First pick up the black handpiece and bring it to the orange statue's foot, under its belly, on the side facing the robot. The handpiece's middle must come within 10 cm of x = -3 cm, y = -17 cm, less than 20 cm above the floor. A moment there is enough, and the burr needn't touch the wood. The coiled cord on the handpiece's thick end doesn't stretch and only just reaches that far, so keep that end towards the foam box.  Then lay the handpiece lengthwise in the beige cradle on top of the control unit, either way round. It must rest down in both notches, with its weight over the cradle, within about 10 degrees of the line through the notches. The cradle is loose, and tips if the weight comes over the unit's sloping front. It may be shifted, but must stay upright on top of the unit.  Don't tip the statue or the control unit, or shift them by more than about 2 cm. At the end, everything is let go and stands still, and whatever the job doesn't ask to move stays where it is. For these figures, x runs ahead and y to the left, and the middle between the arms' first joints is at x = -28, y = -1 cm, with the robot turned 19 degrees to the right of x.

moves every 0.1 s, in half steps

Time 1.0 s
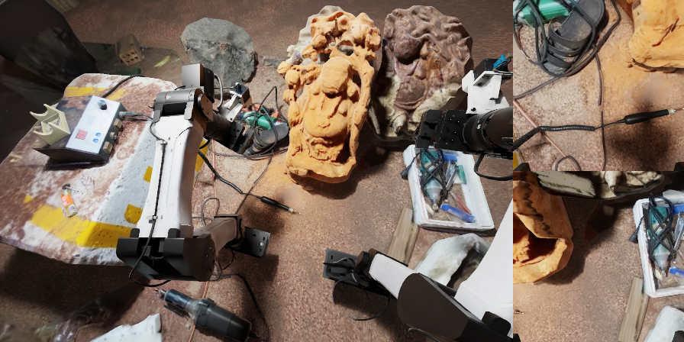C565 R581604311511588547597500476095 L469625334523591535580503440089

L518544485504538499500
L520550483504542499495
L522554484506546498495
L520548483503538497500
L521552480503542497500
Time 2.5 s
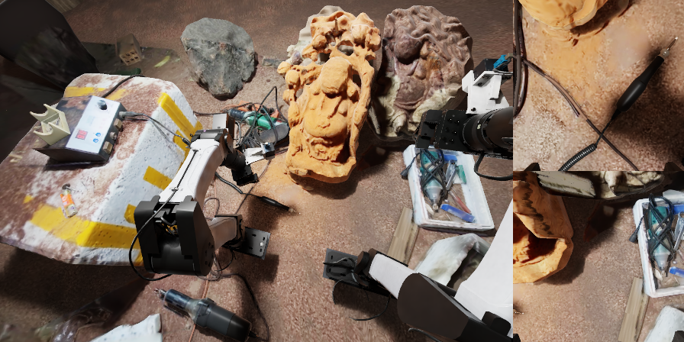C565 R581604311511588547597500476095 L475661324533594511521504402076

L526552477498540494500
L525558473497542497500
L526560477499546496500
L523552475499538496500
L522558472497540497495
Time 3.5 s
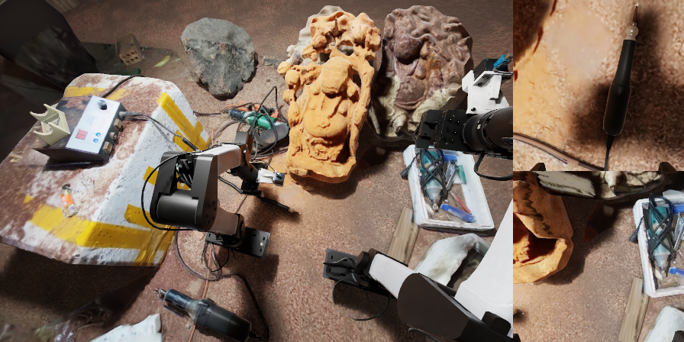C565 R581604311511588547597500476095 L481684317532594494476502403070

L509534476496524499500
L508526478496518499500
L506522479494516500500
L505520477494514500500
L504520475492514501500
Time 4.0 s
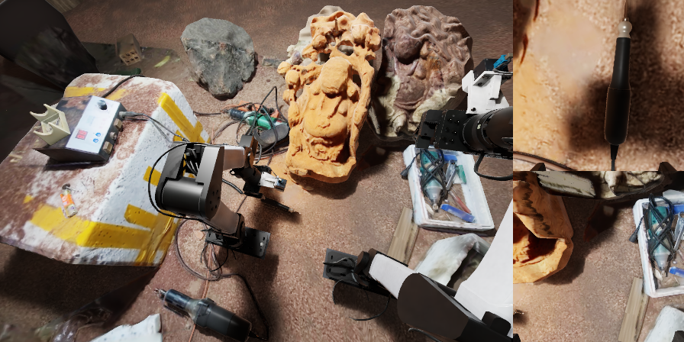C565 R581604311511588547597500476095 L482689317531595492466503406070

L506520473492514501500
L505520471491514499500
L503516472491510499500
L502510474491508499500
L501506477491504499500
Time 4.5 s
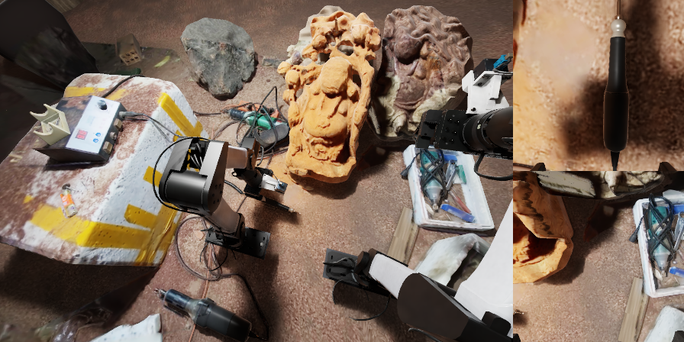C565 R581604311511588547597500476095 L483691316530595491461504408070

L501504477489504499500
L500504475489504499500
L502504474489502499500
L500502475489502499500
L500502475489502499500
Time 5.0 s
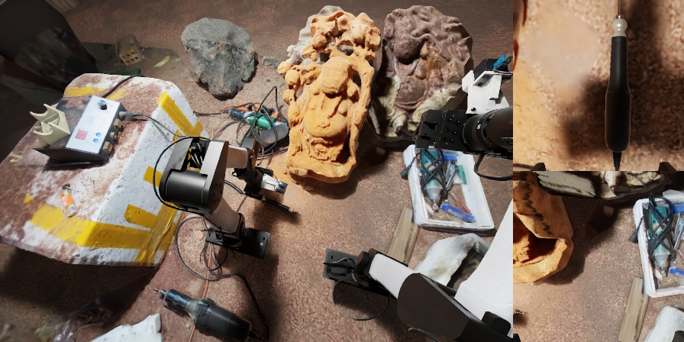C565 R581604311511588547597500476095 L483691316530595491460504408070

L502502474489502499500
L500502475487502500500
L500502475489502499500
L500502475489502499500
L500502475489502499500
L500502475489502499500
L500502475489502499500
L500502475489502499500
L501500477489502499500
L503500482491500499500
L503498489
L504498494
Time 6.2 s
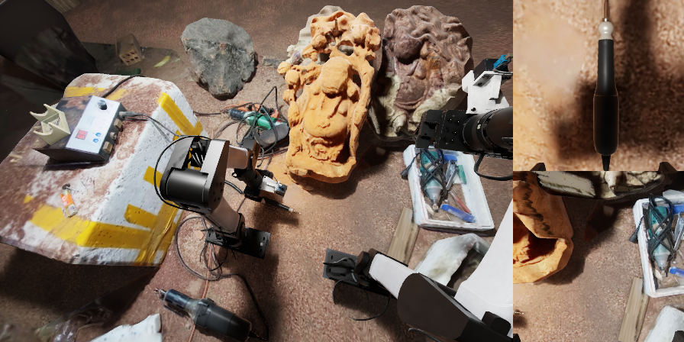C565 R581604311511588547597500476095 L482692314529595487460500409070

L504498494
L504498494
L505498496
L503498497
L503498497
L503498497
L509518491495500491488
L516536486492500484488
L523560482490500476493
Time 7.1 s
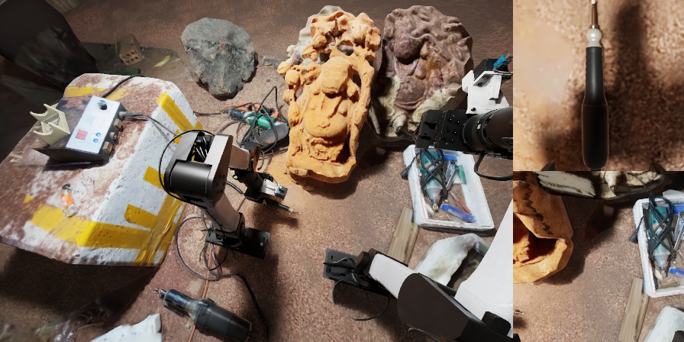C565 R581604311511588547597500476095 L483695311531594483459497409059

L531566492495500472500
L527546510503498476500
L527540523509498478500
L524534528513498483500
L522538520510496486500
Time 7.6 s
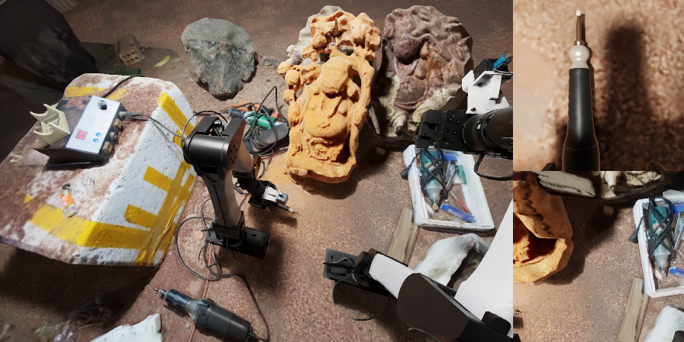C565 R581604311511588547597500476095 L486707307540588476458495409058

L516526518509496489500
L515520520508498491500
L515518520508498493500
L513518515506498494500
L513518515507496496500
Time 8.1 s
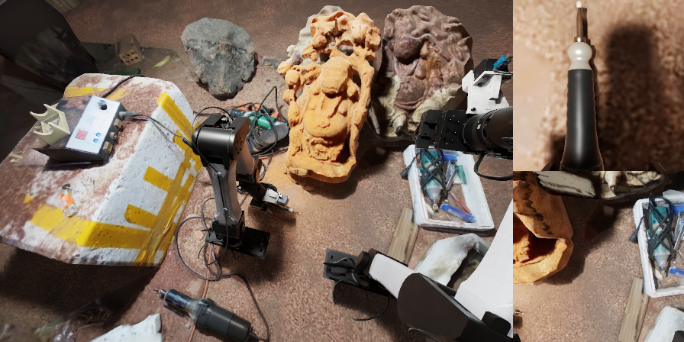C565 R581604311511588547597500476095 L487711307543588477458497409058

L511514515505496496500
L513514513503496497500
L512514511503496495500
L512512511503496495500
L511508513505496496460
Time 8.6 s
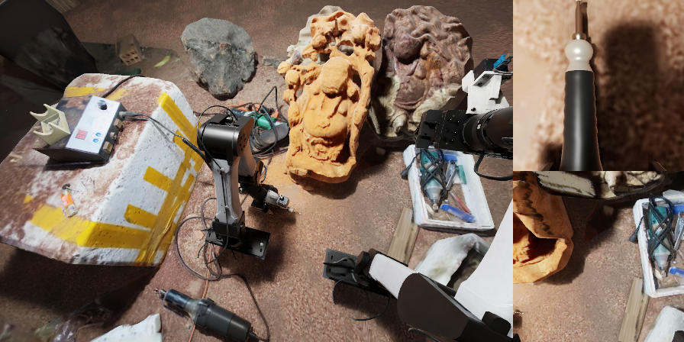C565 R581604311511588547597500476095 L488714307543588478458497409058

L509502516505496496460
L508500510503498497461
L504500505499498498472
L504500505499498498472
L504500507499498498472
L504500507
L504500507
L504500507
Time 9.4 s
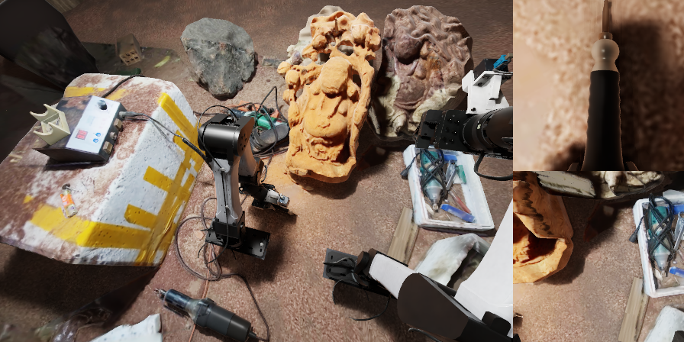C565 R581604311511588547597500476095 L489715308543588479458499409029

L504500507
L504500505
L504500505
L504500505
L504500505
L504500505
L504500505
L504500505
